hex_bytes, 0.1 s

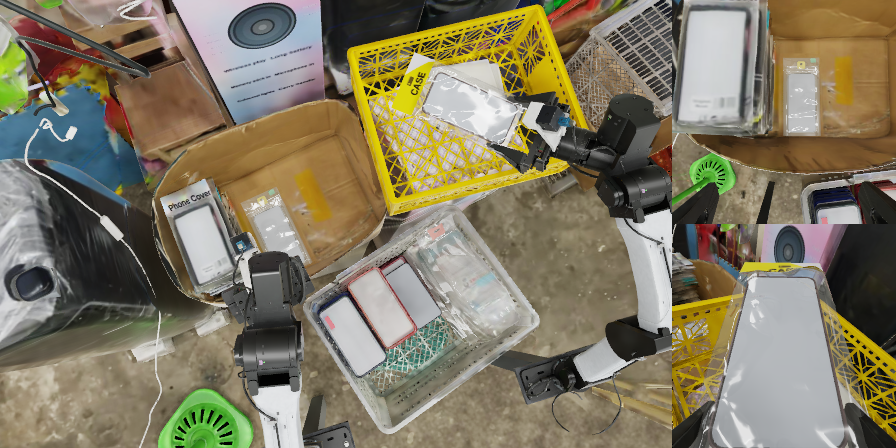R 291 773 327, -83 33 45, 40 -21 89, 83. L -125 847 71, -23 86 46, 90 1 44, 93. Camera 1857, 0 98 19, 100 0 0

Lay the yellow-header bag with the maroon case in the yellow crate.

7C984C81780E7F78003C6800800800800800800002
